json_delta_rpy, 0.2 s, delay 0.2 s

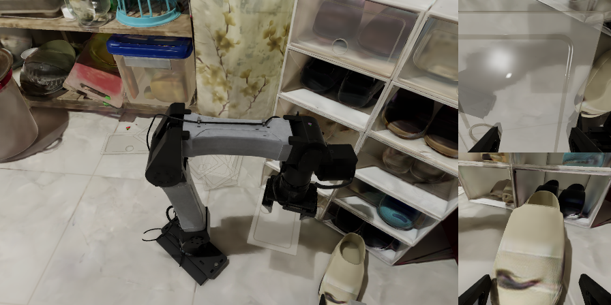R 127 -68 41, 86 45 -22, 47 -88 1, 94. L 164 144 174, 0 0 -100, 44 -90 0, 69. Camera -196 5 786, 50 45 -74, 67 -74 0

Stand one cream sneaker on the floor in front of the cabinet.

{"right": {"grip": 1.00}, "left": {"grip": 0.63}}
